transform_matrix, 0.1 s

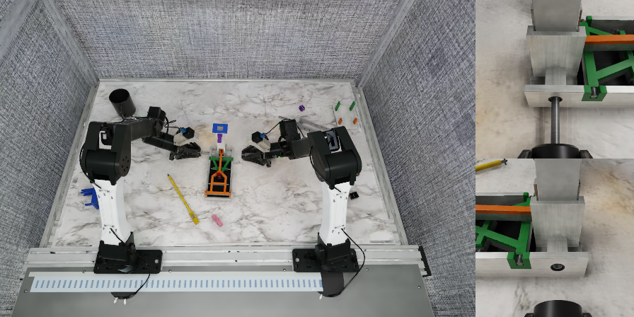R 374 -66 17, 5 93 -36, 100 -5 0, 29. L 384 117 22, -5 -86 -51, -100 5 1, 30. Camera -144 -15 923, 48 -2 -87, -1 -100 2
right matrix: 0.022 0.999 0.049 0.374 0.364 -0.053 0.930 -0.066 0.931 -0.002 -0.365 0.017; gripper: 0.029
left matrix: -0.017 -0.999 -0.047 0.384 -0.513 0.049 -0.857 0.117 0.858 0.010 -0.513 0.022; gripper: 0.030

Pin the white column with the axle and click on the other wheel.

right matrix: 0.022 0.999 0.049 0.374 0.364 -0.053 0.930 -0.066 0.931 -0.003 -0.365 0.017; gripper: 0.000
left matrix: -0.022 -0.999 -0.042 0.385 -0.510 0.047 -0.859 0.112 0.860 0.002 -0.511 0.022; gripper: 0.026
